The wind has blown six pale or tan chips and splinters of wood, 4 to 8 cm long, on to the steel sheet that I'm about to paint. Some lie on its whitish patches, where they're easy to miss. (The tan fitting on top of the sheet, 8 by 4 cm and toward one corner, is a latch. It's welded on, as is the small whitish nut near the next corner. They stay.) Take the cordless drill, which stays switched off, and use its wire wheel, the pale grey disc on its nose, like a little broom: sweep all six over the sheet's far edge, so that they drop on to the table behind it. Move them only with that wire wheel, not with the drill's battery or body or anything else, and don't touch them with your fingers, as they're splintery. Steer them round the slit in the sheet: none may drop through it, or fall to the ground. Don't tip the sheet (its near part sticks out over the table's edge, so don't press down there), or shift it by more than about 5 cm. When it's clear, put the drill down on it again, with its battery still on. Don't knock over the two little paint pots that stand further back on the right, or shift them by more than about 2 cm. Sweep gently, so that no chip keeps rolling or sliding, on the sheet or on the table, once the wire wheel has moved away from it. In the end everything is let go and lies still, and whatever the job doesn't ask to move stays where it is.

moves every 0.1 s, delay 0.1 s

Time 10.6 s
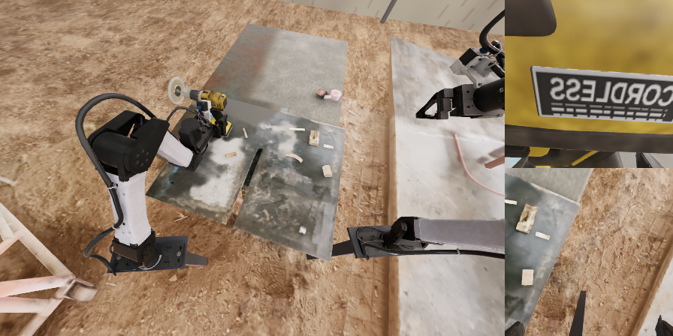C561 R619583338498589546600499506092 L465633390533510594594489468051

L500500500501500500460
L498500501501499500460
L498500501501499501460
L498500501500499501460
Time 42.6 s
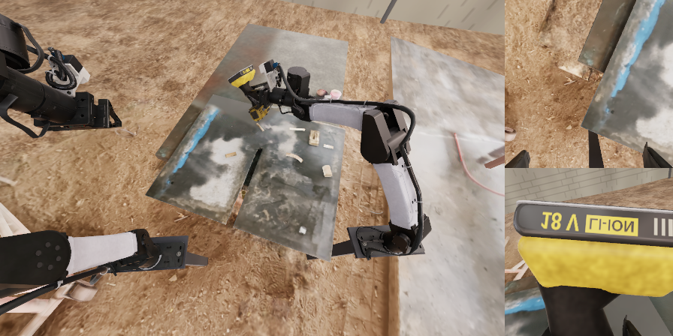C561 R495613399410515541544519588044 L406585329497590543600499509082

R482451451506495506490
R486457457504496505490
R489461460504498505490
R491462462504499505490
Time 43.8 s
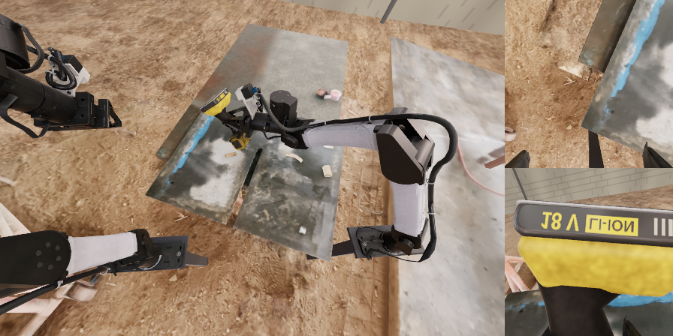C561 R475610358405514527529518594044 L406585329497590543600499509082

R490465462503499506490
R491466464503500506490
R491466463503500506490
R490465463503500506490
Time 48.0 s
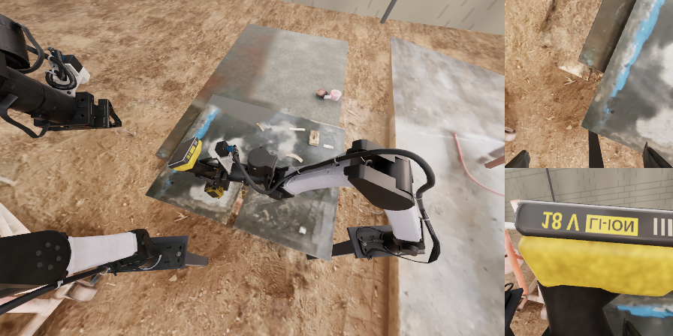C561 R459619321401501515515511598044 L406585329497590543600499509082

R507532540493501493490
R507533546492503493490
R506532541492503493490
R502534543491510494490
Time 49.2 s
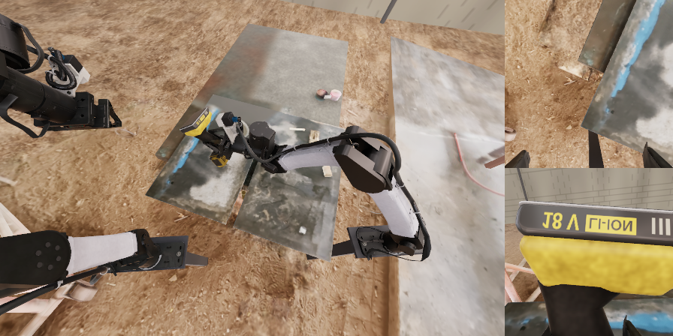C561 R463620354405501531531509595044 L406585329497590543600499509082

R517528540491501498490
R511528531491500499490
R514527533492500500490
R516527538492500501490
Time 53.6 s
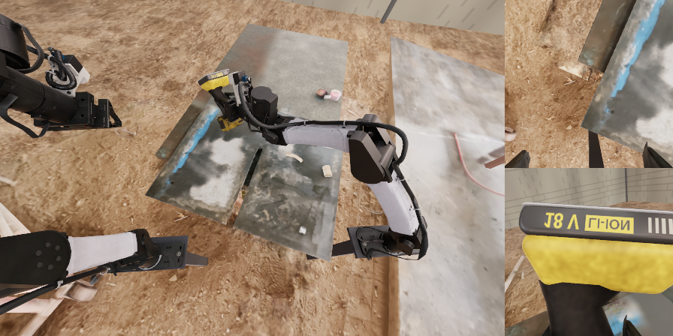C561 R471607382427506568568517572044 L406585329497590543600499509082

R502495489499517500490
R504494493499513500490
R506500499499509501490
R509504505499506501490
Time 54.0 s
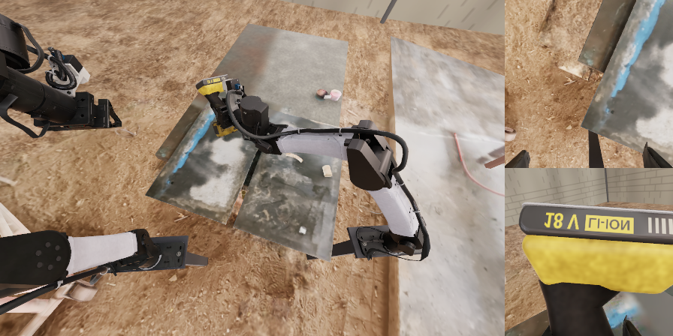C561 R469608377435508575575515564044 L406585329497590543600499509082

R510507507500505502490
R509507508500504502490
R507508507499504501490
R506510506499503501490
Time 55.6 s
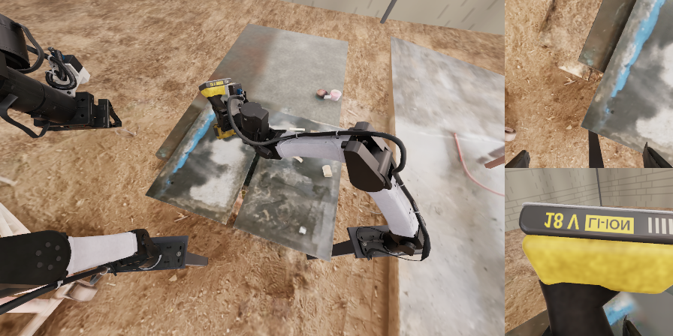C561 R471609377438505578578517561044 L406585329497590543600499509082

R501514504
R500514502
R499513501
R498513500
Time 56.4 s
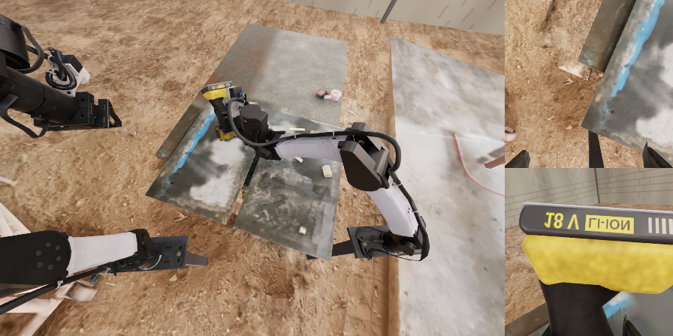C561 R472614378439507579579516560044 L406585329497590543600499509082

R499496499
R499496499
R500508498502500502490
R502519497504500503490
R503531497504500502490
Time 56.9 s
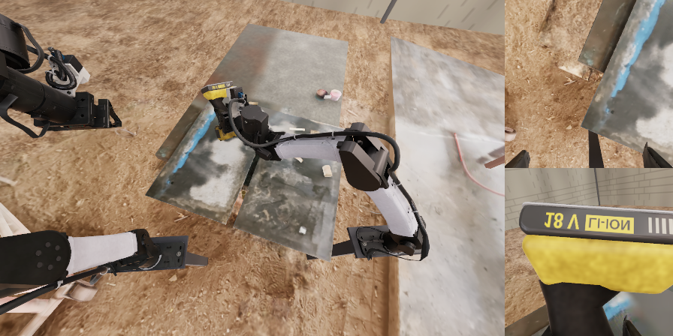C561 R472612378439501579578519560044 L406585329497590543600499509082

R503545497502501499490
R508543501501501496490
R513534506500500495490
R517527509497498497490
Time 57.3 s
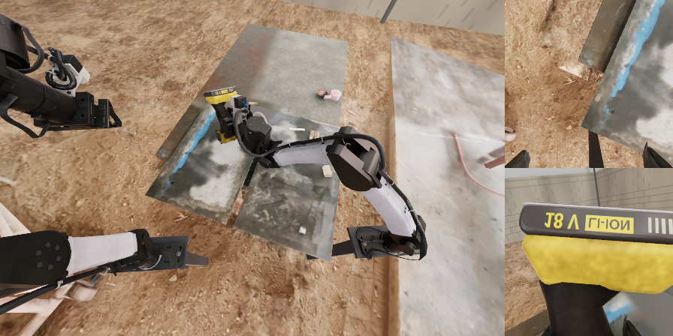C561 R474617377439494579577516561044 L406585329497590543600499509082

R520526512497496497490
R526523509496489498490
R530520505496483498490
R539521506494480498490
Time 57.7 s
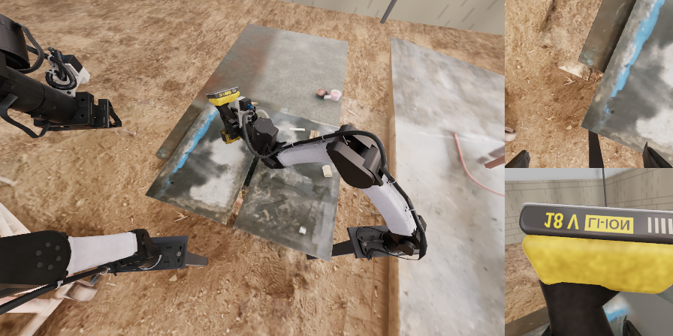C561 R479618378432491572571511569044 L406585329497590543600499509082

R544522507492478497490
R533520504491483498490
R532521506489485498490
R533522505489485497490
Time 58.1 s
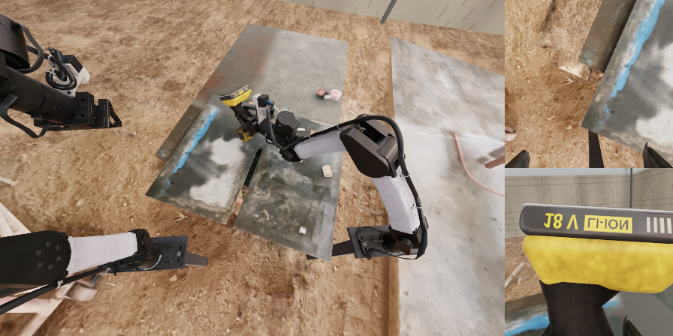C561 R491620382421492561561508579044 L406585329497590543600499509082

R528522502488486497490
R531522511488490498490
R534521520487494499490
R534521522487497499490
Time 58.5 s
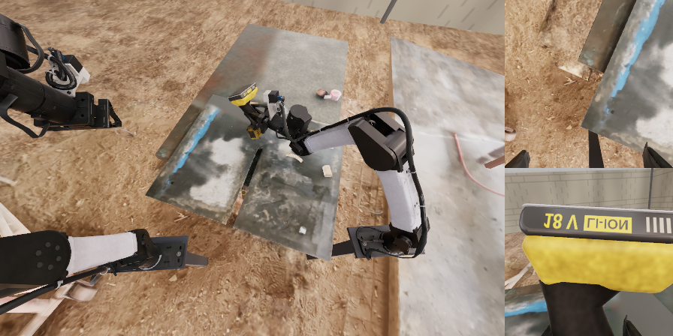C561 R498620385414493551550507586044 L406585329497590543600499509082

R532519529487501499490
R528517534487504500490
R523513532488503500490
R521510530488503501490
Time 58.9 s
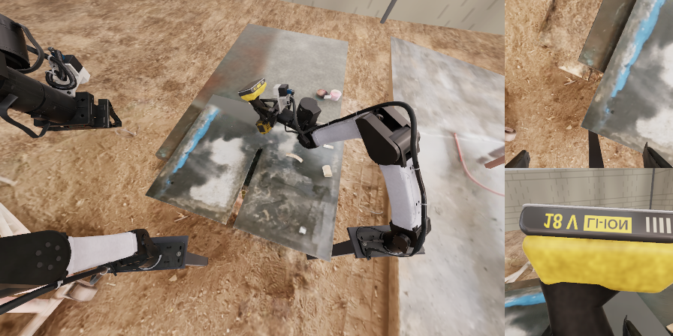C561 R507620393415495552552508585044 L406585329497590543600499509082

R517493525490501501490
R513474521492500501490
R509455516495499502490
R506426512501498505490
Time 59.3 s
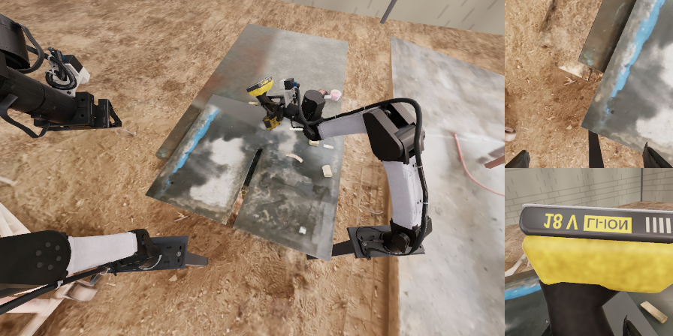C561 R514626402418508557557517580044 L406585329497590543600499509082

R500420506505497507490
R499422501509496508490
R498425499512496508490
R498428497512496508490
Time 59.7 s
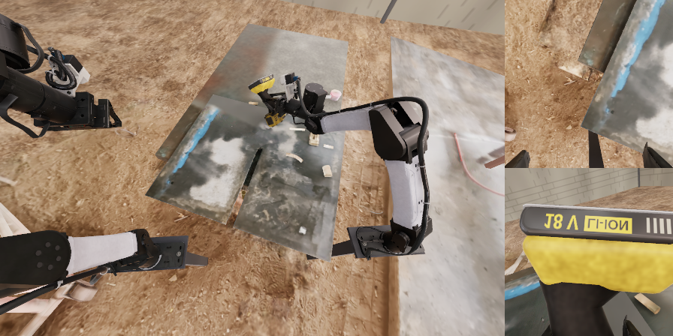C561 R515624404418511556557522579044 L406585329497590543600499509082

R500421487511497507490
R500421488511497507490
R501426489512497507490
R502431480510497505490
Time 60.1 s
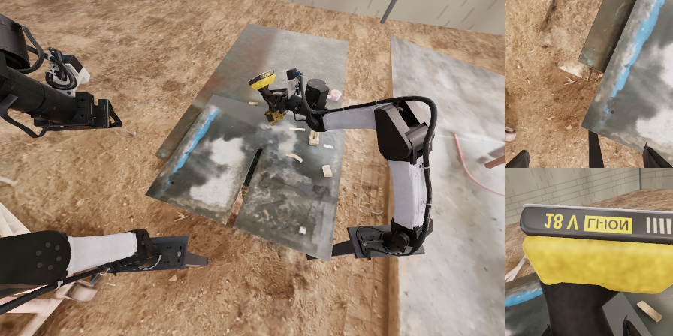C561 R515614403417507556556521580044 L406585329497590543600499509082

R502451467506498503490
R502467455503498501490
R501479457
R496487454502499500490
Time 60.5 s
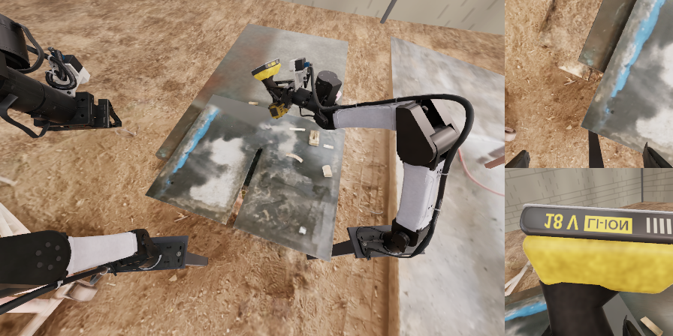C561 R517605395417503555555519582044 L406585329497590543600499509082

R496491451501500499490
R499492455
R501488456
R503485457503502500490
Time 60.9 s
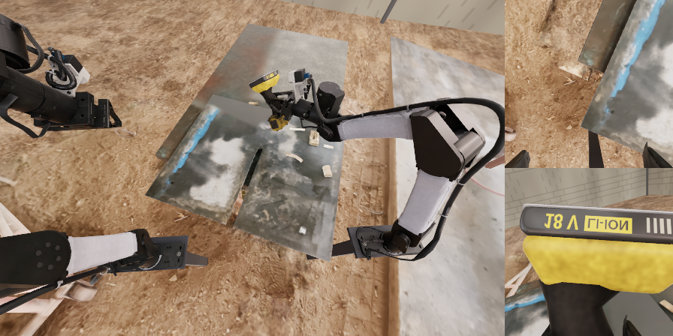C561 R515607380416507553553520582044 L406585329497590543600499509082

R504486459503503500490
R503493461503502500490
R503501464503502500490
R504508469
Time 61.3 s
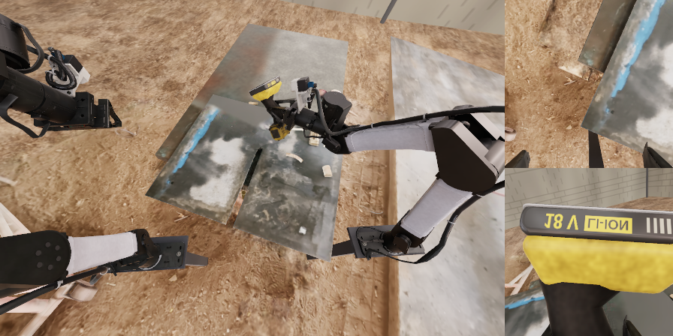C561 R515604368416505554554519582044 L406585329497590543600499509082

R504512475500502498490
R504514484500502498490
R504512490
R504509494
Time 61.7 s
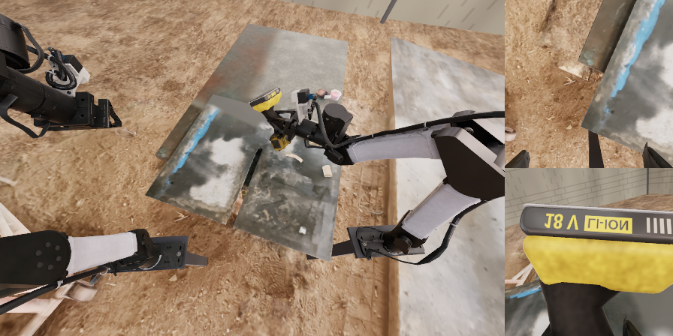C561 R516609363416507554554519582044 L406585329497590543600499509082

R503510495
R502516495
R502521495499501497490
R502525496498501496490
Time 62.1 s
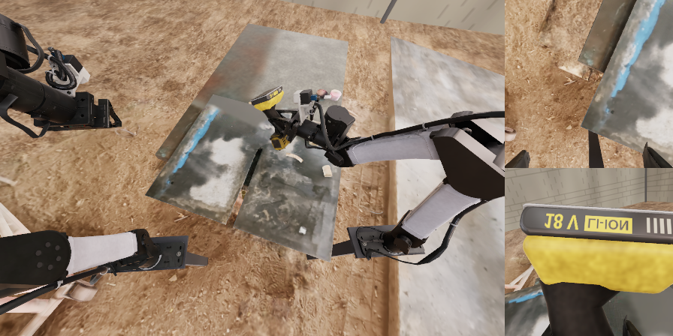C561 R517607362416503555554518582044 L406585329497590543600499509082

R501527496498501496490
R501526497498501496490
R500526497498501496490
R500527497497501495490
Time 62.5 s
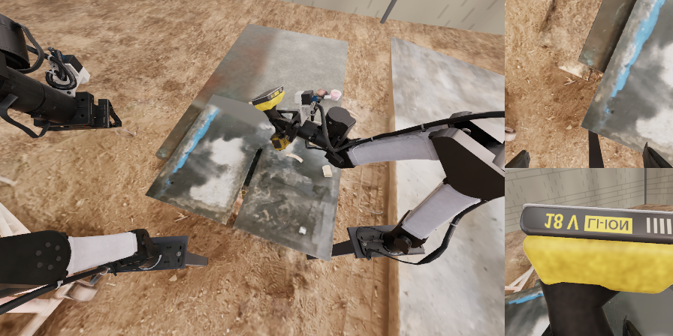C561 R517607362417501555554517582044 L406585329497590543600499509082

R500528497497500495490
R499529497497500495490
R499529497496500495490
R499527498496500495490
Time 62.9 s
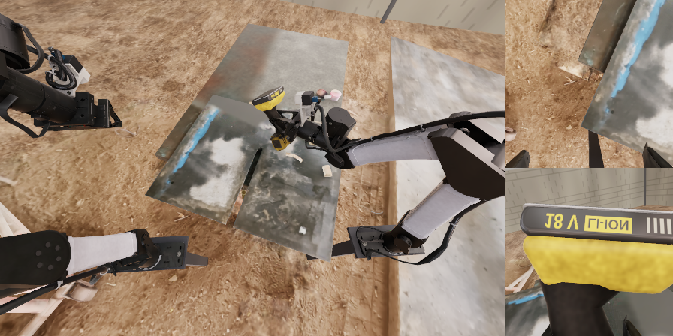C561 R517609362417502555555517582044 L406585329497590543600499509082

R499520498497500496490
R499509498
hold
R499496500
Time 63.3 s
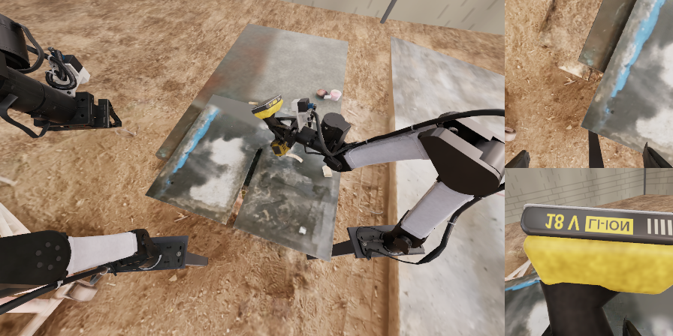C561 R517615361417508555555518581044 L406585329497590543600499509082

R500496501
R500496501
R499510501
R498524501
R500533504
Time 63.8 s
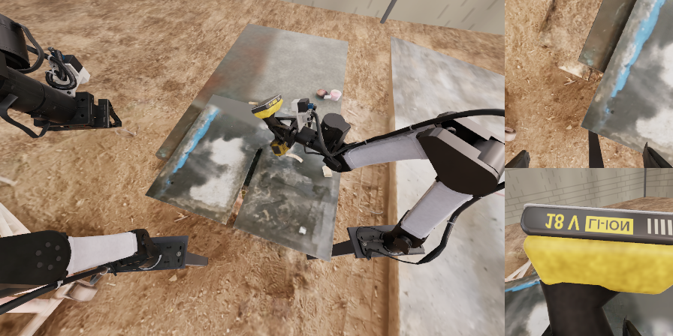C561 R517614362417503555555516582044 L406585329497590543600499509082

R503542505496501497490
R509534510495500497490
R514522516495500498490
R518522521493500499490
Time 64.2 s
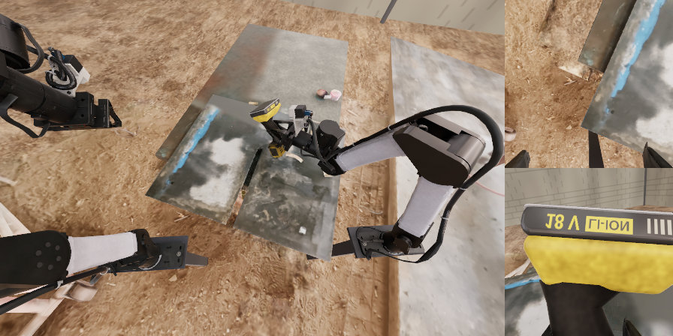C561 R516620363416502554554512583044 L406585329497590543600499509082

R520522526492501499490
R521521529491501499490
R520521529491500499490
R523521532490499500490
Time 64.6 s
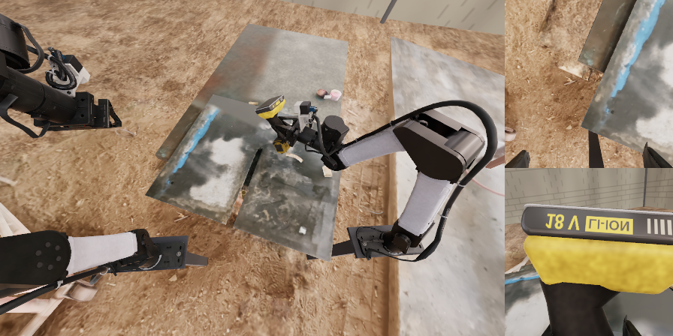C561 R522620370417502555555511583044 L406585329497590543600499509082

R526522536490498500490
R526521531490495500490
R525521525490492499490
R522521515489490499490
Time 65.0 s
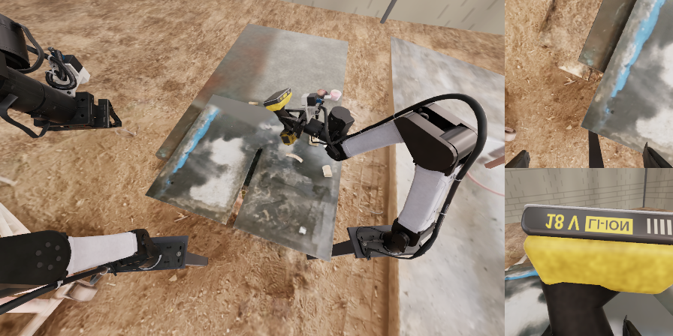C561 R530621380416502554554510584044 L406585329497590543600499509082

R520521509489489500490
R518517512490493501490
R517513519490497501490
R515495521490499501490
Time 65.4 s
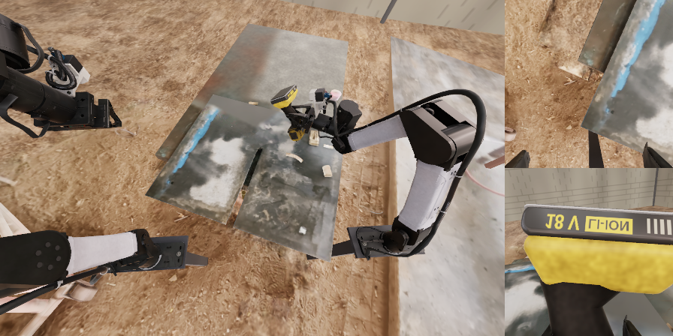C561 R536621383412503548548510587044 L406585329497590543600499509082

R515479521490500501490
R515461519492500502490
R515443516495499503490
R508430497500496505490
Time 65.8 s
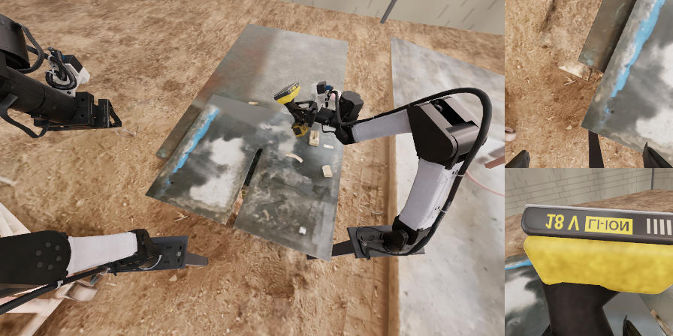C561 R541623390415515550552520583044 L406585329497590543600499509082

R501427491506494506490
R497422479509492507490
R493435466508489505490
R491450454506488504490
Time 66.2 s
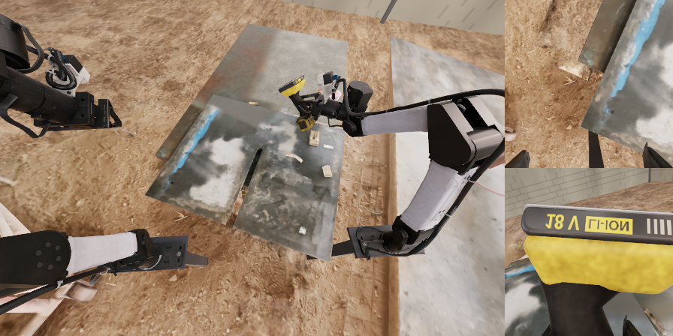C561 R542612389414512550551521583044 L406585329497590543600499509082

R490465452504488503490
R489479448502487502490
R490486447501487501490
R493486452501489501490
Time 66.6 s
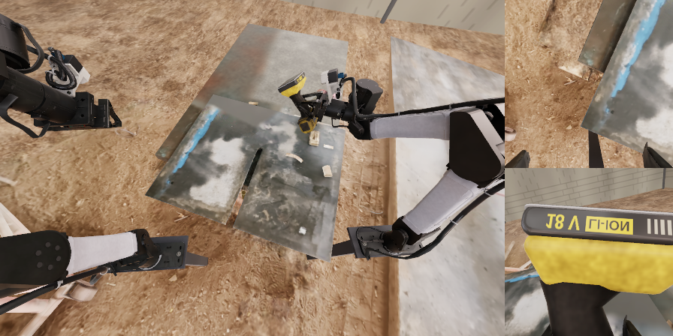C561 R539608376410511542544520588044 L406585329497590543600499509082

R494482452503489502490
R493479450504489502490
R494480452504489502490
R493482450503488502490
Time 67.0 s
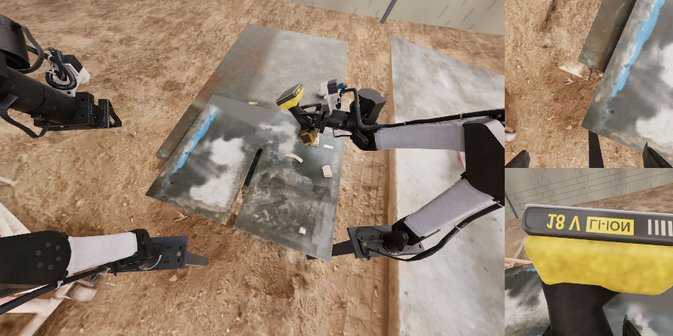C561 R537607364407511536537521590044 L406585329497590543600499509082

R493486448503488501490
R495489451502489501490
R495490450502488501490
R495491449501488501490
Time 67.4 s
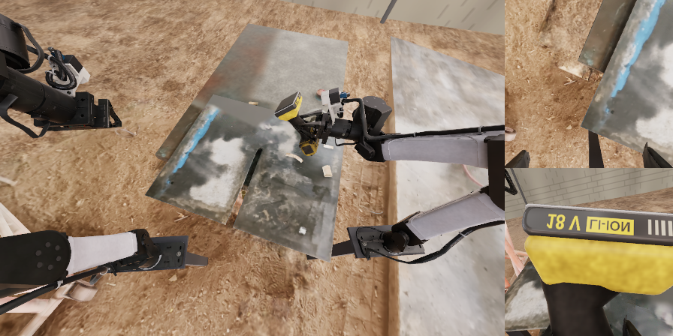C561 R534606350405511528530519594044 L406585329497590543600499509082

R495493452501489500490
R495494450500489500490
R495496449500489500490
R496498452500489500490
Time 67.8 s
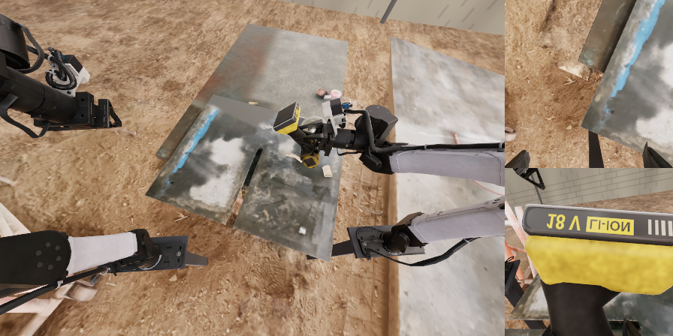C561 R532604336403510520521518596044 L406585329497590543600499509082

R496499452499489499490
R497500453499490499490
R497501454499491499490
R497506457499491500490
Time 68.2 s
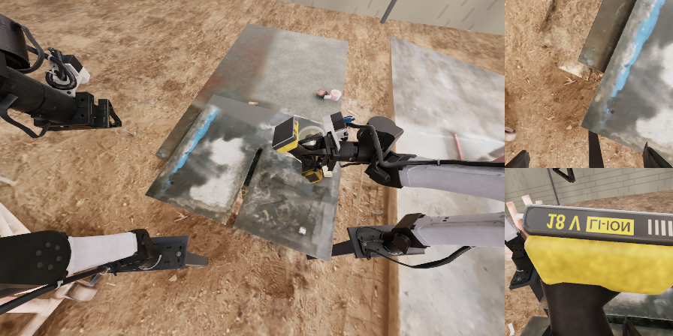C561 R529604321401511509511518598044 L406585329497590543600499509082

R498511463499493499490
R499515470498494499490
R500514476498496498490
R500513486499497499490
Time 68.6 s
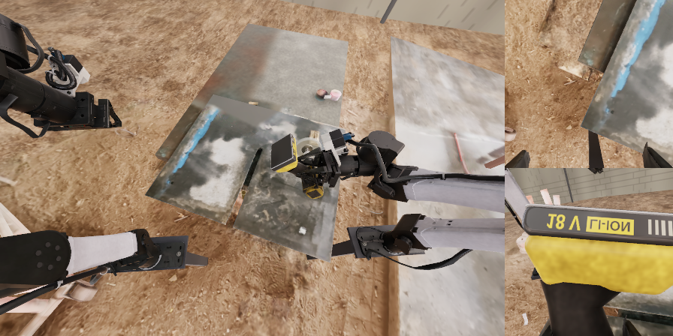C561 R528608311401512502504518598044 L406585329497590543600499509082

R501512493
R501513497
R501518498498499498490
R500524497496498496490
